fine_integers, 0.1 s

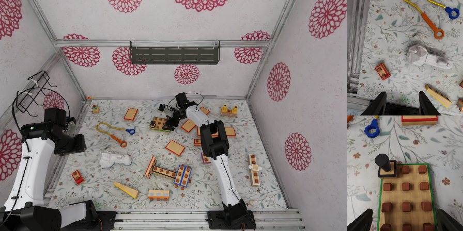R 510 -7 49, 15 68 -72, 97 -23 -1, 91. L 237 350 223, 29 6 -95, 20 -98 0, 45. Camera -130 -65 890, 63 1 -77, 0 -100 -1
50995,-697,4941,-19959,-15756,-7990,9068,23655,35032,22332,-30627,-3130,-4709,4546

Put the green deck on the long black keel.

51004,55,4849,-19871,-15828,-7958,9150,23660,35029,22340,-30624,-3127,-4729,4600
